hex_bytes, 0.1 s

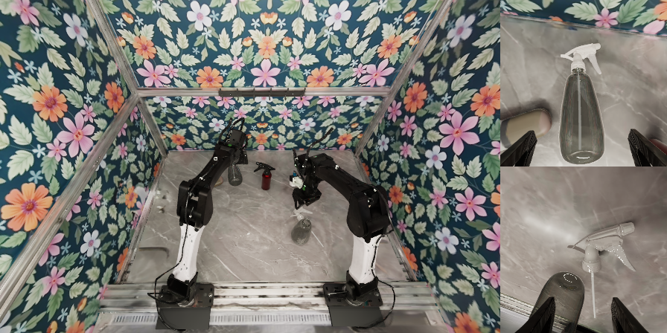R 226 799 437, -10 98 -19, 91 17 38, 51. L -86 754 659, -7 83 55, 99 -1 14, 88. Camera 903, 0 77 64, 100 0 0

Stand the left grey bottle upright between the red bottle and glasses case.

8008008008008008006FE7FB80080B8077F98030B6
